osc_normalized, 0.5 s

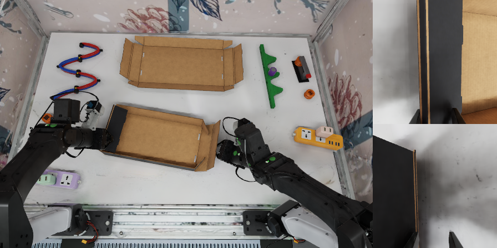R 228 -132 48, 41 46 -79, -16 -81 -56, 32. L 261 243 54, 29 -33 -90, -17 -94 29, 31. Camera -12 -4 847, 38 -2 -92, 0 -100 2

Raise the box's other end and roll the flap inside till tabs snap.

[0.053, 0.203, 0.059, 0.139, -0.043, -0.030, 0.15, 0.007, 0.009, 0.001, 0.011, -0.006, 0.004, 0.34]
